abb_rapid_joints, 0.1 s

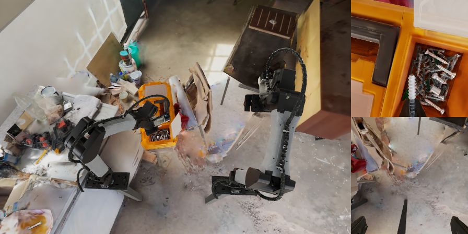R joints -12 76 99 -84 -5 -11, 272 -353 324, 49 -1 -87, 0 -100 1, 93. L joints -35 96 52 -24 4 31, 286 93 40, 27 -27 -92, -91 -40 -14, 7. Camera -157 -46 1000, 47 3 -88, 4 -100 -1
T_ROB_R: MoveAbsJ [-12.2,76.2,98.9,-84.0,-5.4,-11.0], vmax, fine, tool0;
T_ROB_R: g_MoveTo 93.1;
T_ROB_L: MoveAbsJ [-35.2,96.5,52.5,-23.8,4.1,31.4], vmax, fine, tool0;
T_ROB_L: g_MoveTo 7.2;

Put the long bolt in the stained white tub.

T_ROB_R: g_MoveTo 93.2;
T_ROB_L: MoveAbsJ [-35.0,94.7,52.7,-24.6,4.5,32.0], vmax, fine, tool0;
T_ROB_L: g_MoveTo 2.4;
